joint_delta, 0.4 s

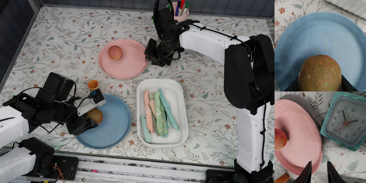R joints 33 125 97 -37 -11 45, 416 -2 50, 24 39 -89, -14 -89 -42, 29. L joints -22 48 22 -38 19 31, 158 180 45, 26 -46 -85, -85 -53 2, 55. Camera -105 2 703, 50 4 -87, 9 -100 0

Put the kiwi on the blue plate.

R501501499507505506501 L499500500500500500492
